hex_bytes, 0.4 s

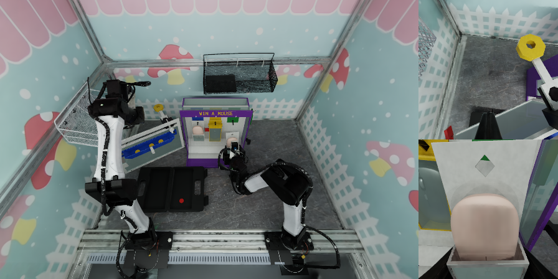R 122 756 544, -1 8 100, 100 -7 1, 66. L -319 538 545, -8 78 61, 99 1 13, 0. Camera 881, 0 78 62, 100 1 0

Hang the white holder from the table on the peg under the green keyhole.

7B57FD8B07F07D2804758800800800800800800FFF
